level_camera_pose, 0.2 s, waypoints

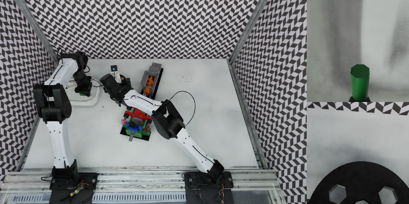R -191 800 620, -14 52 84, 99 0 17, 94. L -348 817 547, 1 100 -7, 0 7 100, 5. Camera 880, 1 85 52, 100 -1 0
R452700405486552584599500517094 L413704387501600493500507600005

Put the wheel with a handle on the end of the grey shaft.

R452699405486552584599500517053 L413704387501600493500507600000
